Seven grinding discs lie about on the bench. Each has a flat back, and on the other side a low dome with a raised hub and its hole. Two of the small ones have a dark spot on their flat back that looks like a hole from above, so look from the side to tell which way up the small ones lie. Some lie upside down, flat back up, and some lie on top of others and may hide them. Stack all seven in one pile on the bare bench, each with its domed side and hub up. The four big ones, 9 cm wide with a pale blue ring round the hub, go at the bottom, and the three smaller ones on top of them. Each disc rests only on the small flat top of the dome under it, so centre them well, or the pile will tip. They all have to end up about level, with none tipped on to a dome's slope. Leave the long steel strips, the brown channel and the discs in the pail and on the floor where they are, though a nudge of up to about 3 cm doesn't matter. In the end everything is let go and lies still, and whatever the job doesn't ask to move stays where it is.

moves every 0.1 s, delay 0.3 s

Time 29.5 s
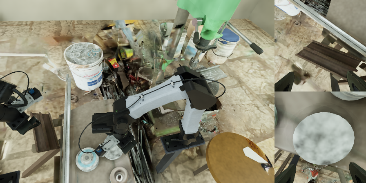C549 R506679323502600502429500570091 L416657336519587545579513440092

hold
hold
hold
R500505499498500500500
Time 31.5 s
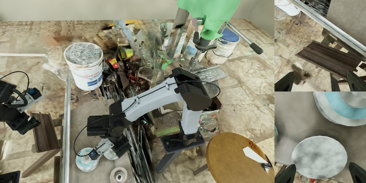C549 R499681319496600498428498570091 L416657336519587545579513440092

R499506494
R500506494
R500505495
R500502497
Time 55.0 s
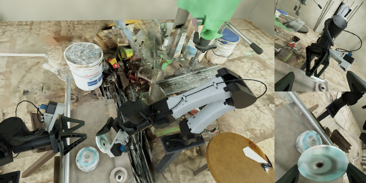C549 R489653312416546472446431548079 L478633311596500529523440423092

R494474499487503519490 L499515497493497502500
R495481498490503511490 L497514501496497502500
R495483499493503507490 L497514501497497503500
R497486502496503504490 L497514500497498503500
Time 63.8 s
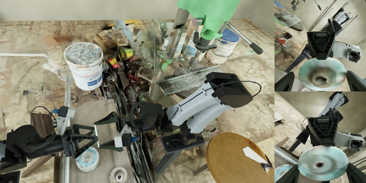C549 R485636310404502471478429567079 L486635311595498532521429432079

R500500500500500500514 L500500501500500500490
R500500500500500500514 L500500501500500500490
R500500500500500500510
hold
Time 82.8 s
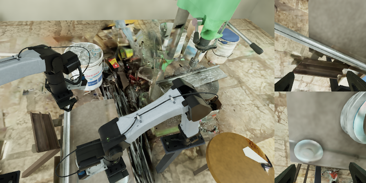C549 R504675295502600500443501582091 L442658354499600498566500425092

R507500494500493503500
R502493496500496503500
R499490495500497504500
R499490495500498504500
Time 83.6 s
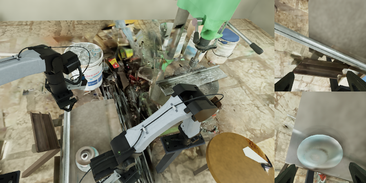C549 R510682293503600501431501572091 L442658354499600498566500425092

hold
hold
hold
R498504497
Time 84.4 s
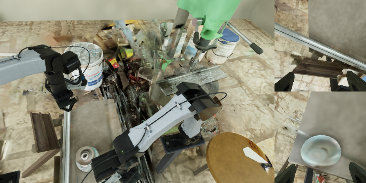C549 R509680292499600499429500571091 L442658354499600499566500425092

R499518499
R500515500
R502515501501502498500
R504514502502502497500
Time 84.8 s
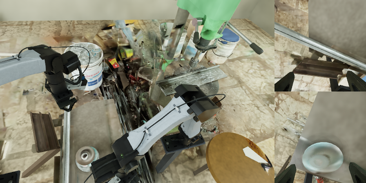C549 R507682289497600498429499570091 L442658354499600499566500425092

R505512503502502496500
R504510502502502497500
R504510502502502496500
R504510502502502496500
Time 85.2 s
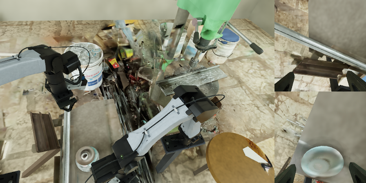C549 R507683289496600498428499570091 L442658354499600499566500425092

R503509502501502497500
R501505501
hold
hold
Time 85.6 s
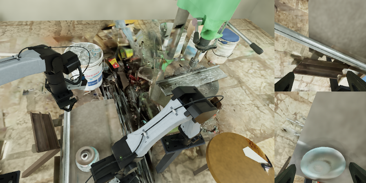C549 R508685290498600499429499571091 L442658354499600499566500425092

hold
hold
hold
R500500500500500500472
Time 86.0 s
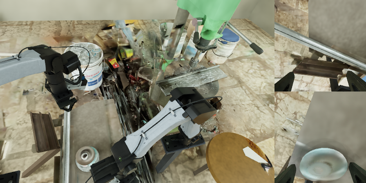C549 R508686290499600499430499571091 L442658354499600499566500425092

R500500501500500500472
R500500501500500500487
R500500501500500500489
R500494500500500500490 L505498492500499497500
R500488500500499500489 L511496484501499493500
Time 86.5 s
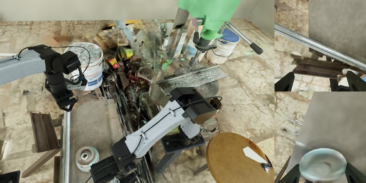C549 R508686290499600500430499571075 L442658354499600499566500425092

R497474500499499506490 L520492469501497484500
R492461499498498512490 L528488457500496476500
R484448500495496527490 L536485445499495466500
R482441503494494538490 L539485440498494460500
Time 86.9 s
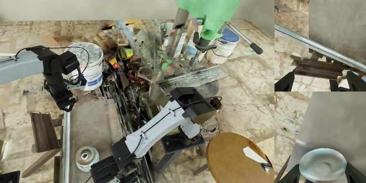C549 R509686291501600501430500571075 L443658353504600503567499426092

R483443506496492545490 L538486436495493456500
R484448509498492547490 L537488435493494455500
R485454513500493547490 L535490435491495455500
R486457515501493546490 L532493435489496457500
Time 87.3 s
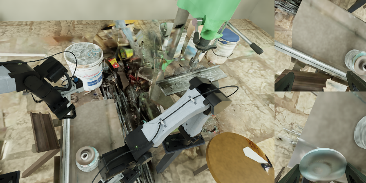C549 R503671290466593490431482570075 L455651340544588517566481427092

R487457515502494546490 L528496438487496460500
R488458515502494545490 L525500442486496464500
R490462515503495540490 L522505447486496469500
R491466515504496535490 L520508455487494473500
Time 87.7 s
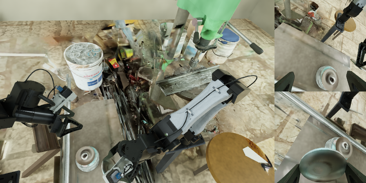C549 R497656291422559479445452569075 L468643323584548525548455425092

R491469514505497529490 L517511464488492479500
R490474510505497524490 L516515472489491484500
R492480507505497515490 L514518479491491490500
R493482505504497510490 L514517482493491493500
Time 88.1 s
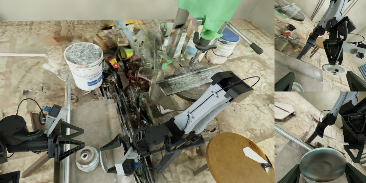C549 R492642295405516474470435570075 L478636304598508521521438425092

R496484503502497507490 L511515487495492497500
R498486501501498505490 L509515490496493501500
R499489500501498504490 L504513496497494503500
R499488500500499504490 L503508499498496502500
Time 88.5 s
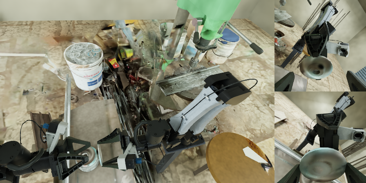C549 R489639297404506473477430568075 L484636295597493524513431428092

R498489501500500504490 L502506501498498502500
R498489502500500504490 L503506499
R498489502500500503490 L503506498
R499491501 L503506498
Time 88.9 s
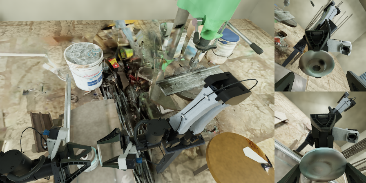C549 R490639296404505471476429567075 L484637294595494529517431430092

R499491500 L503506498
R499491500 L503505498
R499492500 L502502498
R499494500 L502500499
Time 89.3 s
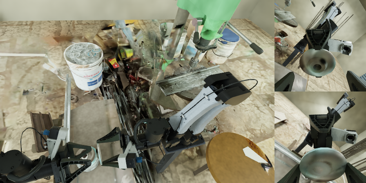C549 R489638297404505471477429566075 L484638294595495529518430431092

R499497500 L502498500
L501498500
hold
hold
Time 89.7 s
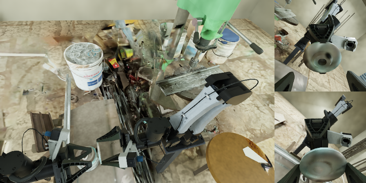C549 R489636297404503471478429567075 L484639294596497529518430431092

hold
L503496503500499499500
L506493507
L509492509
L510494508
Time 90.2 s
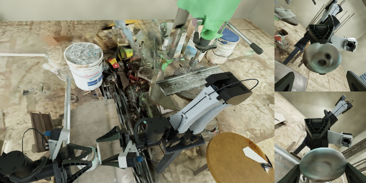C549 R489636297404503471478429567075 L485639294596496529518430431092

L510497508
L509500506
L507501504
L505500502
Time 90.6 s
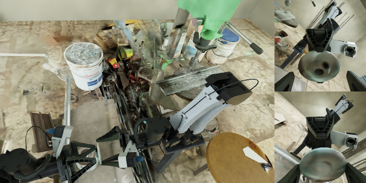C549 R489636297404503471478429567075 L488636296595495531518430431092

L502500501
hold
L501501501
L501501501
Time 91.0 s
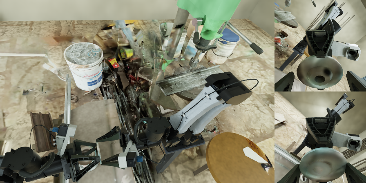C549 R489636297404503471478429567075 L490636297595495531519429432092

L501501501
hold
hold
hold
hold
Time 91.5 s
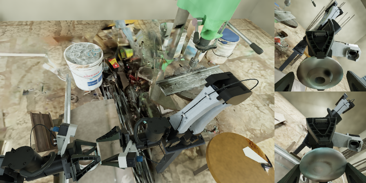C549 R489636297404503471478429567075 L490636297595495530518430431092

hold
L499500501500499500472
L499500501500499500472
L499500501500499500487
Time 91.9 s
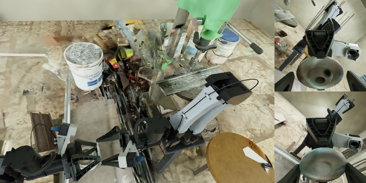C549 R489636297404503471478429567075 L490636297596496529518430431092

L500499500500500499490
R501501500500500500518 L500500500500500499490
R501501500500500500518 L500500500500500499490
R500501500500500500512
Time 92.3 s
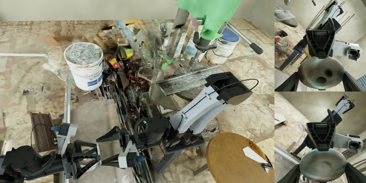C549 R489636296404503470477429567075 L490636297595496530518430431075

L499497500
R503501500 L496498499
R506501501 L493499498
R513499501501499499500 L487502498500500503490
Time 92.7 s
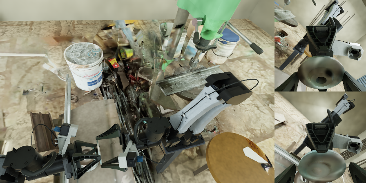C549 R489636296404503470477429567091 L490637297595496530518430431075

R520501500501499497500 L481505496500501506490
R526499494504495492500 L477510498500503514490
R529500488506492487500 L478516500500505521490
R529488480508488484500 L480515501500508527490
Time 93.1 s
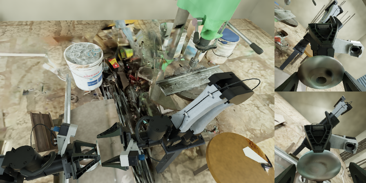C549 R491632297404501470478429567091 L488637297596499530520430432075

R526471472507484485500 L486509500500511528490
R525463468506482485500 L493499500501513529490
R525466466507480484500 L497497500501515531490
R523473466506482485500 L497501501502517533490
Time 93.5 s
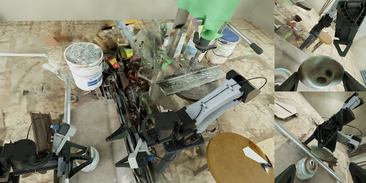C549 R501633295411528465456430556091 L479650298589538525545439435075

R521477467505484488500 L498506503501517535490
R517485472504488491500 L497512503501517537490
R514490477503491493500 L498514505501517537490
R508496484502494496500 L499514507502516534490
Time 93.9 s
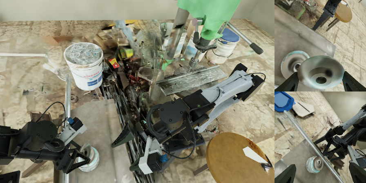C549 R508622287424546454435436542091 L475654299564576512561459432075

R505502489501496497500 L498516509502514532490
R503506492501498497500 L497516510503512527490
R503507493501498497500 L496516510503511524490
R502506493501498498500 L496514508503508517490
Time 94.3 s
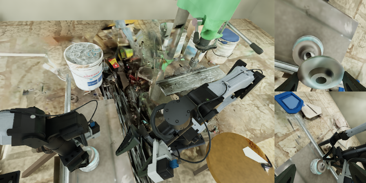C549 R511617283429550450431438537091 L472660299525597499563483424075

R502506494 L497513507503507511490
R502505496 L496507505503505506490
R501503498 L496503503503504504490
R501502499 L497500502503503503490
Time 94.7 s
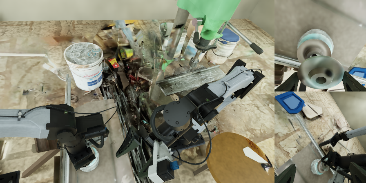C549 R512618281430551450430438535091 L472666302505600498560496420075

L497500502502503503490
L497500501502502503490
L497500501502502502490
L498501501
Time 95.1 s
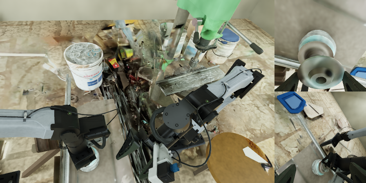C549 R512619281431552449429439535091 L472667302503600499559497419075

hold
hold
hold
hold
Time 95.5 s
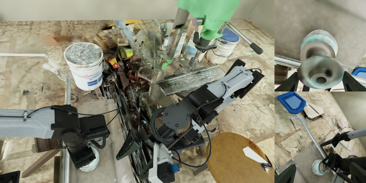C549 R512619281431552449429439535091 L471666303502600501558499418075

hold
L503502503499500501490
L506504507498500502490
L509506508
L509507508
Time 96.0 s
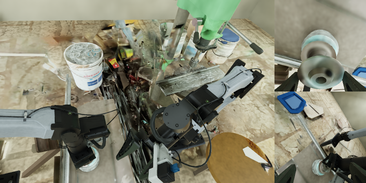C549 R512619281431552449429439535091 L471667303501600501557500418075

L505508506
L504508505
L504508504
L502509503
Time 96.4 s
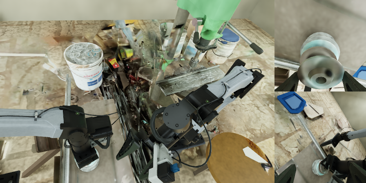C549 R512619281431552449429439535091 L472670305497600499556501417075

L500508502
L498507501
L497507501
L497506501
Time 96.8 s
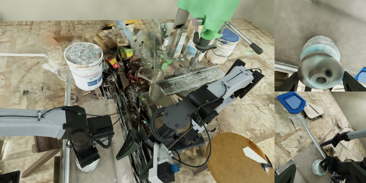C549 R512619281431552449429439535091 L474671305499600500556500417075

L495506500
L497504499
L498502499
hold
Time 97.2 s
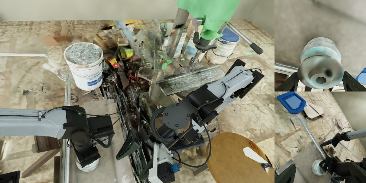C549 R512619281431552449429439535091 L474672306499600500557501418075

hold
L500501499500500500518
L500501499500500500518
L500500499500500500512
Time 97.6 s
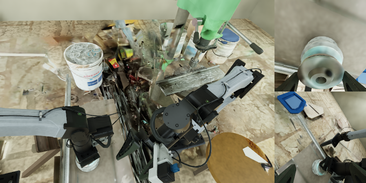C549 R512619281431552449429439535091 L473672306499600500557500418075

hold
L501495499
L501491499
L501483500
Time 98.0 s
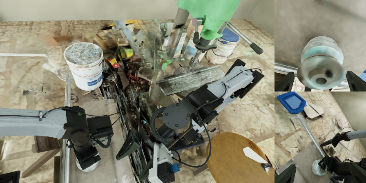C549 R512619281431552449429439535092 L473672306499600500557500418092

L503474500
L504463501501500496500
L504455501502500493500
L492454496504500487500
L483451494506500481500
L470459489507500480500
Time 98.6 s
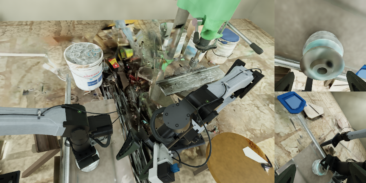C549 R512619281431552449429439535092 L471668305494600498557502418092

L465470488507500481500
L464482488506500484500
L467485489505500486500
L473486491504500488500
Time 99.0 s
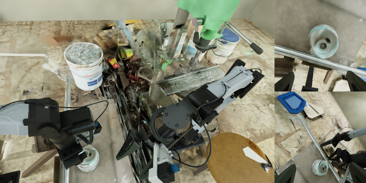C549 R512619281431552449429439535092 L463656302514599505557496418092

L476487492503500490500
L482490494503500493500
L486492495502500494500
L492494498502500496500
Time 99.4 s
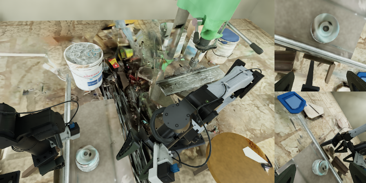C549 R512619281431552450429439535092 L452653298527596509556493418092

L496495499
L499495500
L499496500
L499496500
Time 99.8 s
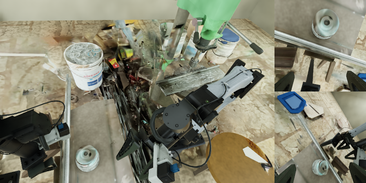C549 R512619281431552450429439535092 L449652297530595511556492417092

L499495500
L500495500
L500497500
hold
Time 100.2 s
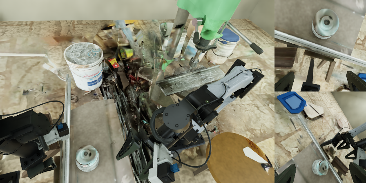C549 R512619281431552450429439535092 L449651297531595511556491417092

hold
hold
hold
hold
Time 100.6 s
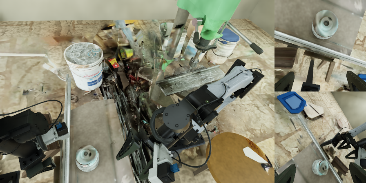C549 R512619281431552450429439535092 L449651297532594511556491417092

hold
hold
hold
hold
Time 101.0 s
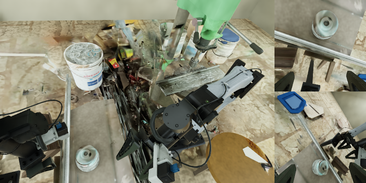C549 R512619281431552450429439535092 L448651297532594511556491417092

hold
hold
hold
hold
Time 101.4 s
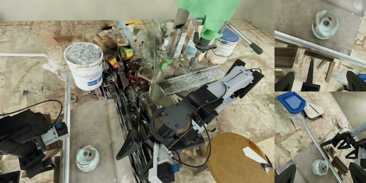C549 R512619281431552450429439535092 L448651297532594511556491417092

done
